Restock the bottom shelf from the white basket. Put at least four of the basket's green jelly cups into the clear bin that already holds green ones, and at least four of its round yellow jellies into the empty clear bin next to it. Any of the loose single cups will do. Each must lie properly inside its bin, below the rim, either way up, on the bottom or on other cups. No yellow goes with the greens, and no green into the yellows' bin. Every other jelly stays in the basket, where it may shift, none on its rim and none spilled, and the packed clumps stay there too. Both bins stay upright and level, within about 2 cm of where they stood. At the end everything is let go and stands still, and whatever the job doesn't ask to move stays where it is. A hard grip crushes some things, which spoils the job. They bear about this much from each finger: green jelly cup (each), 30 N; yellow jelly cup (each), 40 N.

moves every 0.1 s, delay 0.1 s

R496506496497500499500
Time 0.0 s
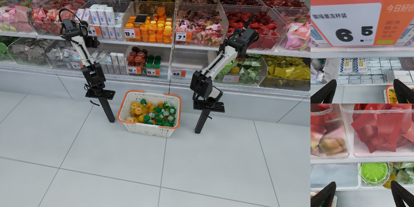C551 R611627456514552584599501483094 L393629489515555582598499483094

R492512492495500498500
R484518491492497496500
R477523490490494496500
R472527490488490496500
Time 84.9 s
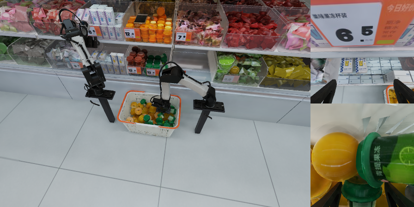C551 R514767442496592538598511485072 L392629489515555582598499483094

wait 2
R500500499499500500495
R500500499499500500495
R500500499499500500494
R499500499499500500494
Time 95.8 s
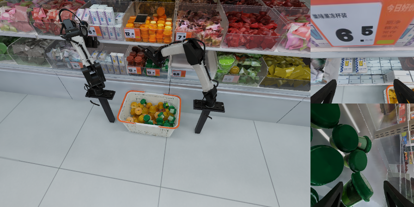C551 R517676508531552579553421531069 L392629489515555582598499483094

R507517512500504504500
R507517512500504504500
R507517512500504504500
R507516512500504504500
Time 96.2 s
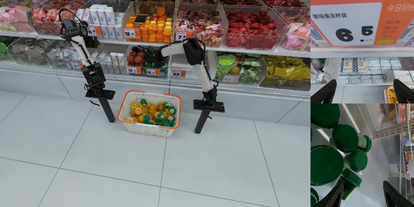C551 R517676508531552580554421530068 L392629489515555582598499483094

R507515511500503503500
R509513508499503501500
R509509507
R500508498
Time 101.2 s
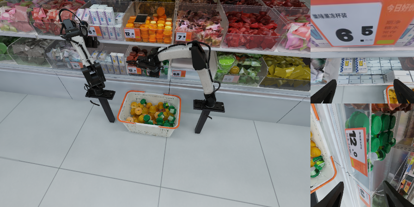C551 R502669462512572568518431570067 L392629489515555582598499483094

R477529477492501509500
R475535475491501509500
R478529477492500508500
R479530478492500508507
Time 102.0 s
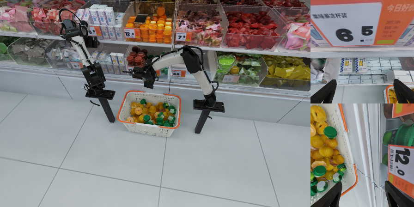C551 R491689452505582558527443578073 L392629489515555582598499483094

R478531482492500509500
R476537481491500509500
R480531483492500507500
R480532483492500507500
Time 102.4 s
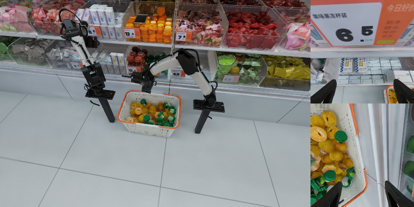C551 R487699449501585552531450581073 L392629489515555582598499483094

R479532482492500508500
R477538481491500509500
R481531482492499507500
R480531482492499508500
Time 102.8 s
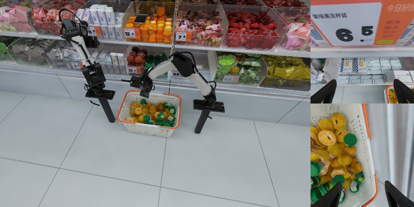C551 R483710446498588547535457583073 L392629489515555582598499483094

R476531482491500509500
R473536481491500510500
R478529483492499508500
R474526483492499510500
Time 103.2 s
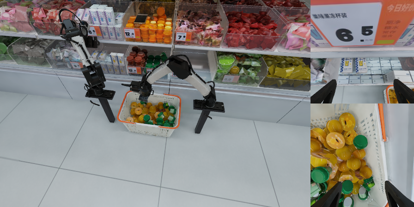C551 R480720443495591541537463585073 L392629489515555582598499483094

R468524483492499512500
R464530482491500514500
R469522484493499511500
R469521483492499511500
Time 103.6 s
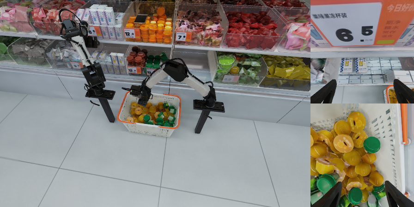C551 R477731441491593536540470587073 L392629489515555582598499483094

R467519484492499512500
R465521484492499513500
R471518485493499510500
R476515486494499508500
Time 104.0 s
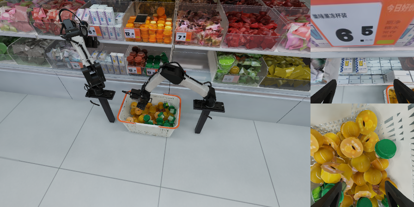C551 R473743438487595529543479588073 L392629489515555582598499483094

R476510488495498508500
R477507489496498508500
R479507489497498507500
R480505490497498507500
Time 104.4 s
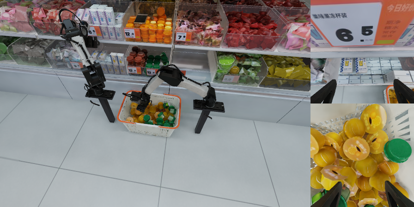C551 R472749437486595526544482588073 L392629489515555582598499483094

R480502491497498506500
R480496494498499506500
R480491497499499507500
R482489500500499506500
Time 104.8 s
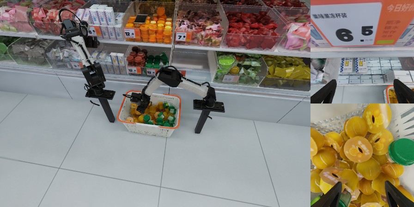C551 R471751436485595526544483588073 L392629489515555582598499483094

R483488502501500506500
R484488501500500506500
R484488501500499506500
R484488500500499505500
R484488499500499505500
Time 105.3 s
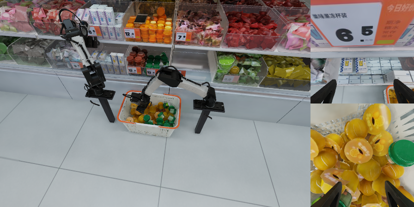C551 R471751436484595526544484588074 L392629489515555582598499483094

R484489499500499505500
R484488499500499505500
R484488500500499505500
R484489500500499505500
R484488499500499505500
R484488499500499505500
R484488499500499505500
R484488500500499505500
R484489499500499505500
R486489500500499505500
R487490499500499504500
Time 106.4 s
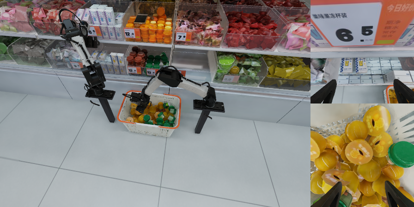C551 R470751436483595526545484588074 L392629489515555582598499483094

R487490500500499504500
R487490499500499504500
R488490500500499504500
R488491500500499504500
R488491500500499504500
R488491500500499504500
R488491499500499504500
R488491499500499504500
R488491500500499504500
R489491500500499504500
R486495500503496504500
R484498499506492504500
R478500500509490505500
R475502501511488505500
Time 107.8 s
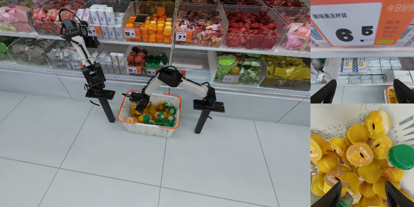C551 R468750437481594527544484588074 L392629489515555582598499483094

R477512506509490504500
R481521512507492502500
R486528515505495501500
R490530514504496499500
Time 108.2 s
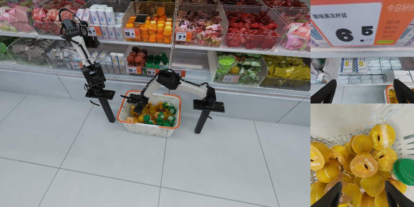C551 R462755437475592530538481591074 L392629489515555582598499483094

R493527514503497499500
R494518513502498499500
R496514511502498499500
R497512509
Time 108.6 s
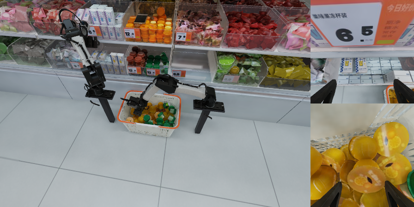C551 R460764440475592530537480591074 L392629489515555582598499483094

R499512507501498498500
R501513506501498497500
R502513507501498497500
R503512506500498497500
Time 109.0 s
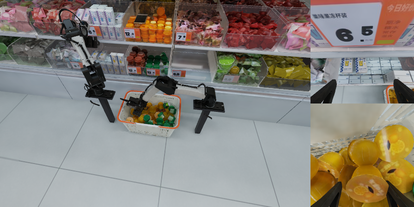C551 R459767441474592531537480591074 L392629489515555582598499483094

R504510506500498497500
R502507504500499498500
R501506502499499499500
R501506502
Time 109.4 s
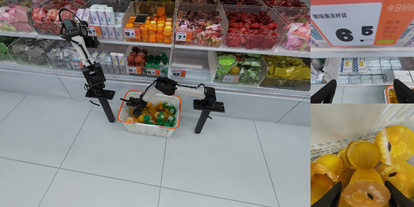C551 R458768442474592531537480591074 L392629489515555582598499483094

R502505501
R502505501
R502504501
R502505501
R502504501
R502505501
R502504501
R502504501
R502504501
R502505501
R502505501
R502504501
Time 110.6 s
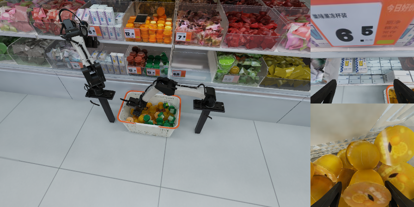C551 R458768442474592531537480591074 L392629489515555582598499483094

R502503501
R501503501
R502503501
R502503501
R502503500
R502503500
R502503500
R502503500
R502503500
R502503500
R501502500
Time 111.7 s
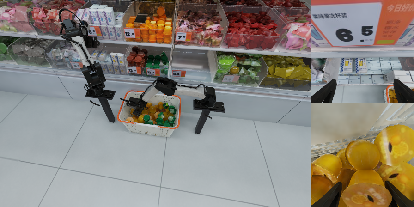C551 R458769442474592530537480591074 L392629489515555582598499483094

hold
hold
hold
R500501500500499500495
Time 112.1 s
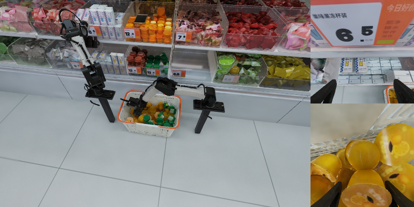C551 R458769442475592530537480591074 L392629489515555582598499483094

R500501500500500500495
R500500500500500500494
R500500500500500500494
R500500500500500500494
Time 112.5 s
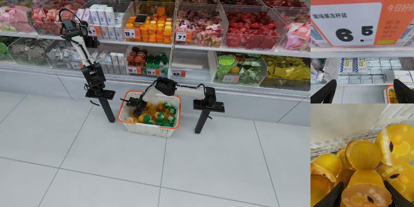C551 R459769442475592530536480591067 L392629489515555582598499483094

R500500500500500500494
R500500500500500500494
R500500499500500500494
R500500498500500500494
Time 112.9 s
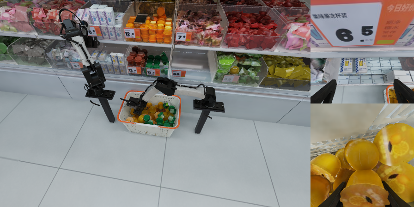C551 R459769443475592530537480591058 L392629489515555582598499483094

R499500498500499500494
R499500497500499500494
R499500497500499500495
R499500497500499500507
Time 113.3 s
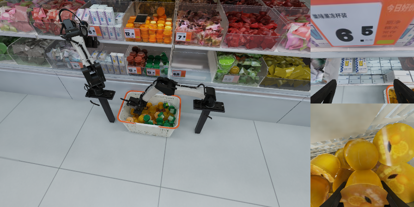C551 R459769443475592530537480591056 L392629489515555582598499483094

R493481496502500503500
R487463494503500506500
R492453496506501506500
R495443497508502505500
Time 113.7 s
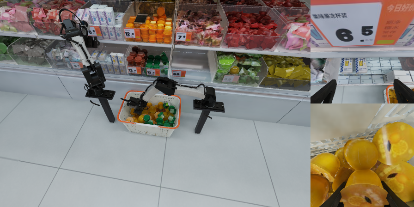C551 R459769443475592530537480591056 L392629489515555582598499483094

R499433498509502504500
R503427497509503503500
R515419499511504501500
R524413502512505499500
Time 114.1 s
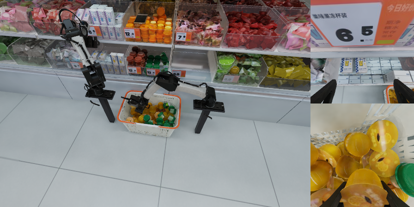C551 R464757441478592533535476591056 L392629489515555582598499483094

R518431504510505500500
R520431506511505500500
R527432506512505499500
R541426506513506496500
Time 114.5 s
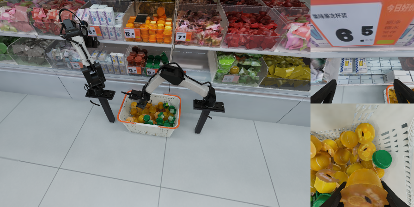C551 R471740441481590539535469588056 L392629489515555582598499483094

R541417507514506497500
R525433507512505501500
R529436508512505500500
R538438508513505498500
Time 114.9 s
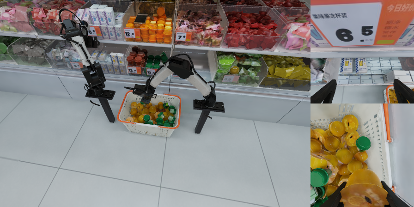C551 R481724442487588545535462586056 L392629489515555582598499483094

R551433509514505495500
R553425510515505496500
R536439509513504499500
R539442511514505498500
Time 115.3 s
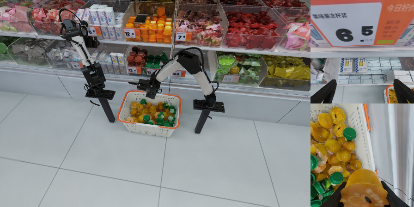C551 R493707443492585552535454581056 L392629489515555582598499483094

R547445513514505496500
R560439515515505494500
R563431517516505494500
R545445515514505497500
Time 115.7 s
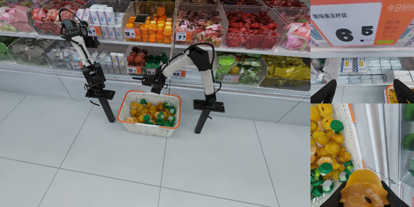C551 R504694445496581558534446577056 L392629489515555582598499483094

R547449517514504495500
R555451518515504492500
R565445520516504491500
R551452517515503494500
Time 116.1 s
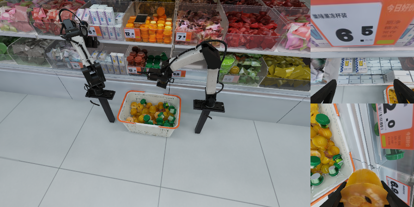C551 R515681448501577564533440572056 L392629489515555582598499483094

R551452518515503494500
R555456520516504492500
R563453524517504491500
R563453526517505491500
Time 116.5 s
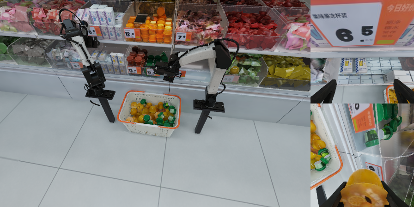C551 R527669452505571570533433566056 L392629489515555582598499483094

R558458526517505491500
R549467523515504491500
R547473525516506491500
R546474529517507493500
